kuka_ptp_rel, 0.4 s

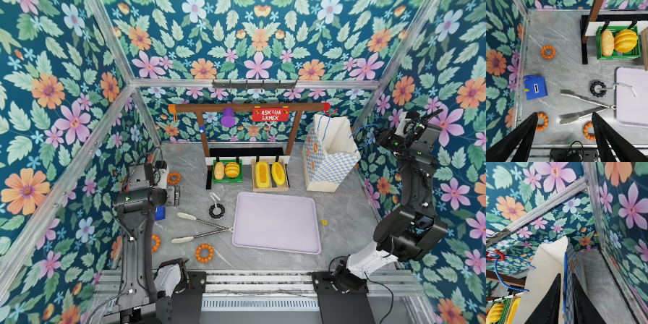R joints -31 95 94 -21 -35 16, 468 -470 358, 94 10 -33, -6 -89 -44, 18. L joints 14 57 70 -68 10 10, 239 339 256, 56 0 -83, 0 -100 0, 74. Camera -127 72 901, 63 -1 -78, 0 -100 1

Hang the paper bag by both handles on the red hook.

R: PTP_REL {A1 0.13, A2 0.04, A3 0.16, A4 -0.21, A5 0.26, A6 -0.16}
R: GRIP(0.0)
L: GRIP(73.6)
